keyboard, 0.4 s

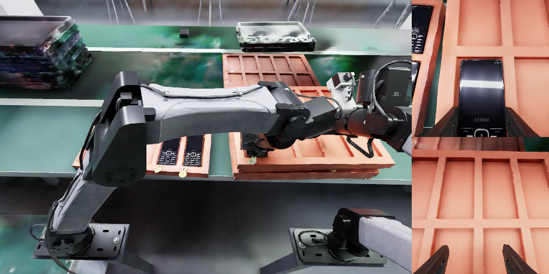R 323 403 384, -1 70 71, 100 0 2, 66. L 137 428 342, 0 80 60, 100 -1 2, 55. Camera 544, 0 78 62, 100 0 0

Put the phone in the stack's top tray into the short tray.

L> a36 r41 w2 i2 e1 l2 x41
